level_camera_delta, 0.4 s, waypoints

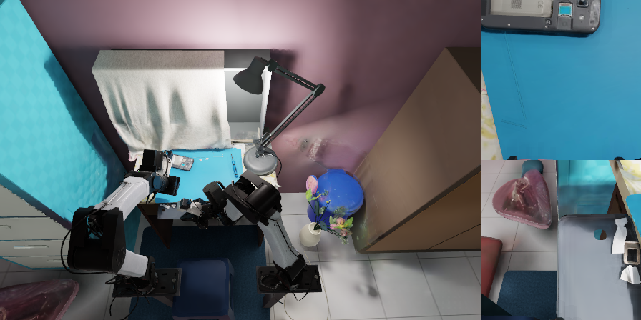R -193 986 389, -88 47 -5, -4 4 100, 1. L -246 902 489, 10 89 45, 98 0 -21, 62. Camera 977, 2 83 55, 100 -2 0

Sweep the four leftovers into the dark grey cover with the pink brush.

R495500481501500500499 L539509535499484498460
